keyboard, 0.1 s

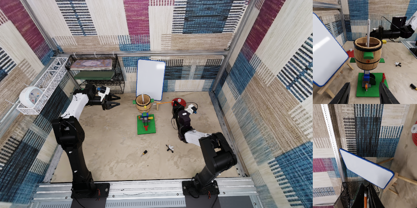R 118 698 568, -13 5 99, 3 100 -4, 4. L -244 652 548, 98 15 10, 10 2 -100, 45. Camera 902, -1 78 62, 100 1 0

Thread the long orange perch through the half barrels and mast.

R> a3 x4
